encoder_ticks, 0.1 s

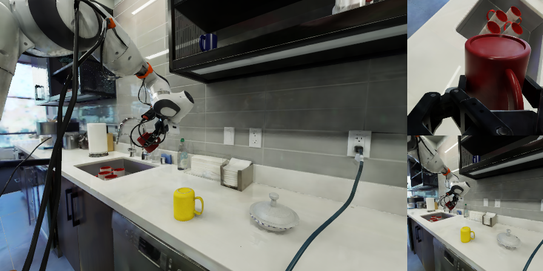R joints 10 14 10 -105 54 115 42, 551 372 245, -16 77 -62, 78 48 40, 70. Camera 109 -429 359, 73 67 -9, 68 -74 0
2157,2203,2162,856,2659,3355,2530,70

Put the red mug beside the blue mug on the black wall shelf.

2179,2033,2158,787,2513,3462,2519,29
